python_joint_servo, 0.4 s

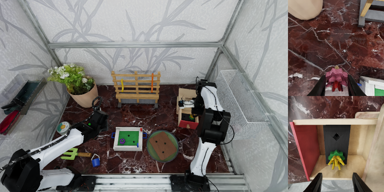R joints -11 117 103 -78 0 -93, 382 -386 121, -1 1 -100, 98 -17 -1, 47. L joints -29 75 43 -25 -24 -32, 309 206 117, 64 11 -76, 16 -99 -1, 34. Camera -111 -71 898, 63 1 -78, 0 -100 -1
right.servo_j([-0.201, 2.044, 1.801, -1.359, -0.008, -1.618])
right.gripper.move(0.047)
left.servo_j([-0.514, 1.305, 0.756, -0.444, -0.426, -0.563])
left.gripper.move(0.034)

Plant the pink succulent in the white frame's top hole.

left.servo_j([-0.651, 1.498, 1.082, -0.849, -0.286, -0.729])
left.gripper.move(0.000)
